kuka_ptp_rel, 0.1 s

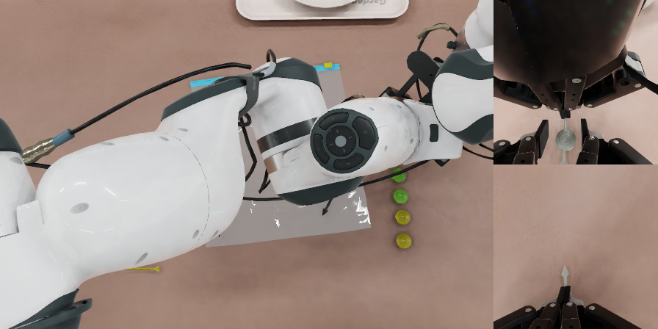R joints 66 16 -31 -143 21 156 68, 399 -280 45, 1 0 -100, -78 -63 0, 2. L joints -80 62 18 -79 -1 178 -24, 381 -257 49, 42 -51 -75, -78 -63 0, 40. Camera -1 0 865, 35 3 -94, 3 -100 -2

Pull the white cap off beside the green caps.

R: PTP_REL {A1 0.00, A2 0.00, A3 0.00, A4 0.02, A5 0.00, A6 -0.05, A7 0.00}
R: GRIP(0.0)
L: PTP_REL {A1 0.00, A2 0.00, A3 0.00, A4 0.01, A5 -0.05, A6 -0.01, A7 0.05}
L: GRIP(39.4)
